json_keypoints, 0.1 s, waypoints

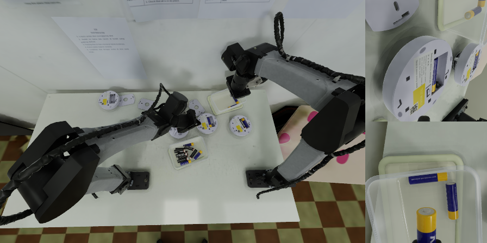R 368 -176 94, 12 -19 -97, -96 -26 -7, 13. L 234 -6 72, 12 -75 -65, 17 -63 76, 0. Camera 45 73 627, 34 -1 -94, -1 -100 1
{"right": {"points": [353.5, -152.4, 211.3, 383.7, -171.4, 95.5, 351.8, -179.8, 93.3]}, "left": {"points": [219.6, 84.0, 150.2, 235.9, -12.2, 79.7, 232.5, 0.4, 64.5]}}

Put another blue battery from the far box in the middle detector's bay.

{"right": {"points": [334.4, -145.7, 244.7, 358.9, -162.8, 128.0, 340.0, -169.3, 126.7]}, "left": {"points": [223.7, 69.5, 139.6, 245.3, -26.4, 70.1, 241.8, -14.0, 54.8]}}
